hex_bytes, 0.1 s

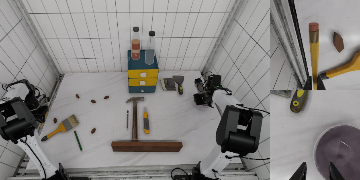R 388 716 523, 4 87 49, 97 -14 17, 36. L -531 745 396, 0 98 -22, 100 -1 -1, 6. Camera 805, 0 77 64, 100 0 0

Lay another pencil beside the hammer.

8008008008008008009CF84A86B80D7E1814802FFF
